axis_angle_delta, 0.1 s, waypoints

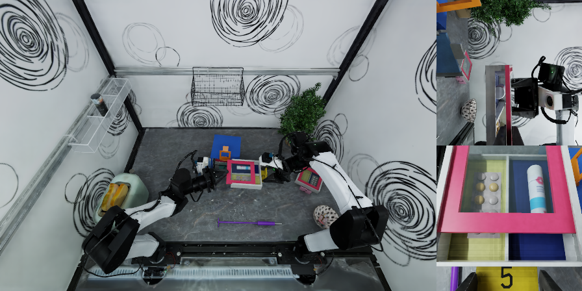R 260 -149 227, 5 68 -73, 100 -7 0, 56. L 266 20 235, 38 -92 -1, 0 -1 100, 4. Camera -126 52 888, 64 0 -77, 0 -100 1

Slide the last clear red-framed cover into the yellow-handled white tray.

right position: 0.0 0.0 0.0; rotation: 0.31 0.95 0.04 0.7; gripper: 4.1
left position: -0.2 -1.4 0.0; rotation: 0.28 0.24 -0.93 2.0; gripper: 0.0
